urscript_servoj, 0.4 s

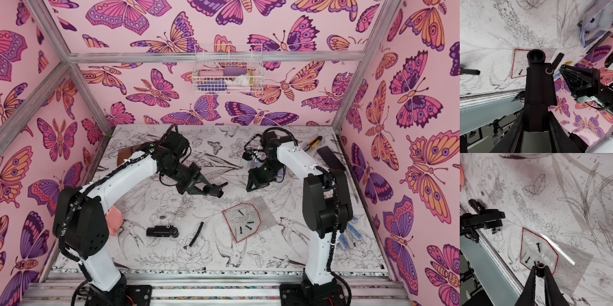R joints 16 112 90 -67 -31 -16, 338 -123 100, -14 50 -85, 47 -72 -51, 10. L joints -27 103 86 -56 43 -70, 297 30 169, -12 -71 -70, 63 -59 49, 30. Camera -116 -51 884, 62 0 -78, 0 -100 -1
servoj([0.2706, 1.9625, 1.5663, -1.1646, -0.5471, -0.2769]) # right
rq_move(228) # right
servoj([-0.4640, 1.8020, 1.4982, -0.9796, 0.7461, -1.2159]) # left
rq_move(171) # left

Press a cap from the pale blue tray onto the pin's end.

servoj([0.3393, 1.8581, 1.4627, -1.1629, -0.7263, -0.3124]) # right
rq_move(255) # right
servoj([-0.4655, 1.8028, 1.5067, -0.9787, 0.7510, -1.2101]) # left
rq_move(255) # left
